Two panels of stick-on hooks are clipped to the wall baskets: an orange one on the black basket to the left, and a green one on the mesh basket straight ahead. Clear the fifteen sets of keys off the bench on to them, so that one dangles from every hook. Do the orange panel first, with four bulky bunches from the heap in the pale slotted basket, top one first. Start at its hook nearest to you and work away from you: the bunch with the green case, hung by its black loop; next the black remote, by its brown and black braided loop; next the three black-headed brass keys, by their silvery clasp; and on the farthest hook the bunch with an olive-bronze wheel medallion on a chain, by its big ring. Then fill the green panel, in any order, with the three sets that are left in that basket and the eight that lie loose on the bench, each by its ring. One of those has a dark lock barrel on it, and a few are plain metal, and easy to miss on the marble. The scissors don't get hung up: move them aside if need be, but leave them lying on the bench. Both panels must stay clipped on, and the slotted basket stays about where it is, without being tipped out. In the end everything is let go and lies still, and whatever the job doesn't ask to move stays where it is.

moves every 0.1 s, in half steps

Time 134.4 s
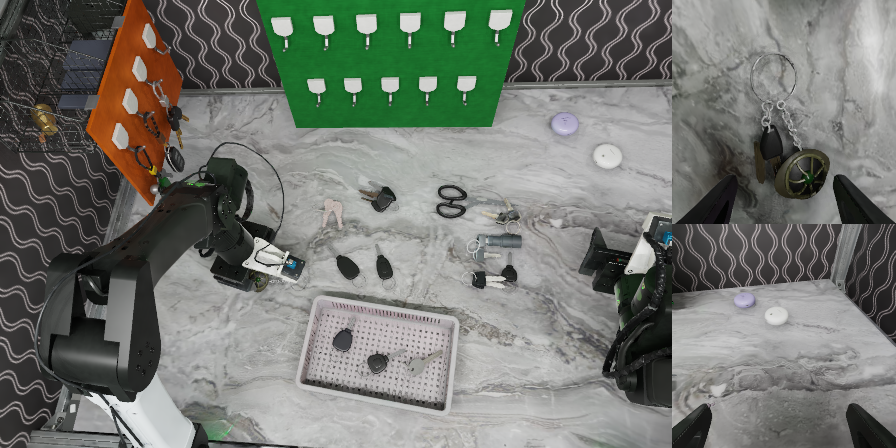C562 R590698338522533592597505475091 L441715335514599499465504407066

L500516494494500502500
L500516494494500502500
L500516494494500502500
L500516494494500502500
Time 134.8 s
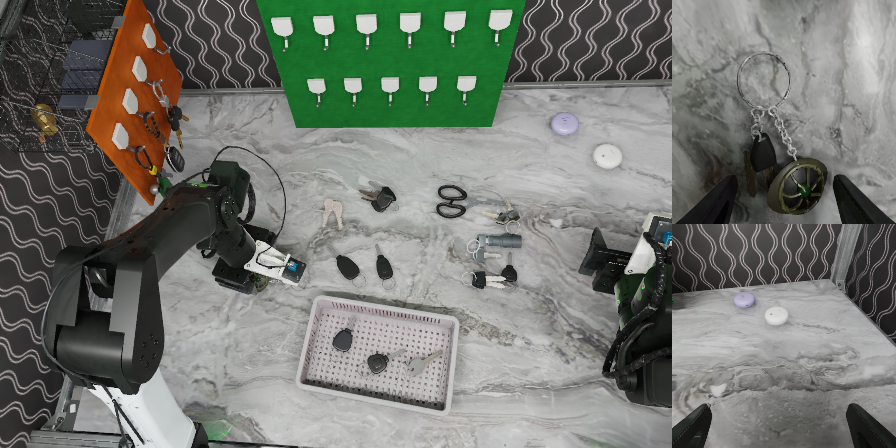C562 R590698338522533592597505475091 L441717334513599496465501406066

L500516494494500502500
L500516494494500502500
L500516494494500502500
L500500500500500500500
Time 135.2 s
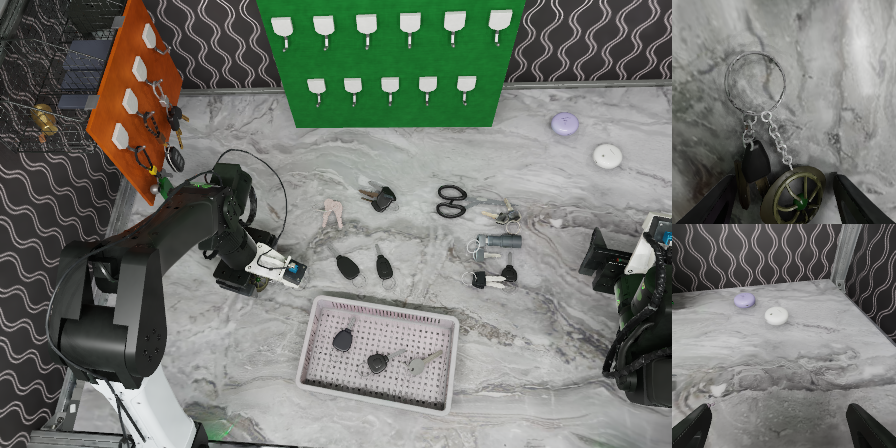C562 R590698338522533592597505475091 L441719333513599493465498406066

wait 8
L500502498498500500495
L500506498498500500495
L500506498498500500494
L500504498498500500494
